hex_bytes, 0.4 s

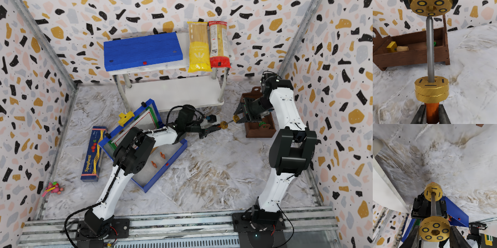R 219 784 522, -55 83 8, 19 22 -96, 36. L 148 880 535, 95 27 14, 9 18 -98, 15. Camera 949, 0 85 53, 100 0 0

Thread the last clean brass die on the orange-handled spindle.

8017F481C800800800FFF8057FF7FF800800800FFF
